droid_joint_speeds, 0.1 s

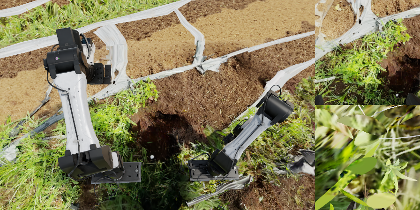R joints -47 131 29 15 1 8, 145 -372 189, 3 -6 -100, -82 -57 1, 23. L joints 13 77 99 -84 7 11, 276 252 674, 49 -2 -87, -1 -100 1, 95. Camera -162 44 1237, 49 -2 -87, -3 -100 1

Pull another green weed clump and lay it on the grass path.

[-0.02, 0.13, 0.03, 0.10, 0.00, -0.02, 1.00, 0.00, 0.00, 0.00, 0.00, 0.00, 0.00, 0.00]
